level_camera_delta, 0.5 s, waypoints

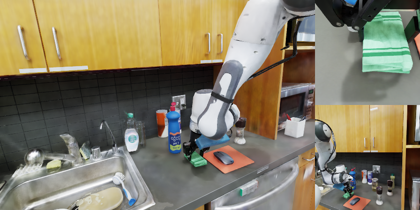R 153 417 670, -8 97 24, 95 0 32, 62. Camera 441, -2 21 98, 100 8 0

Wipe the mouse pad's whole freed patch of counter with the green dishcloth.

R498507508502500501460
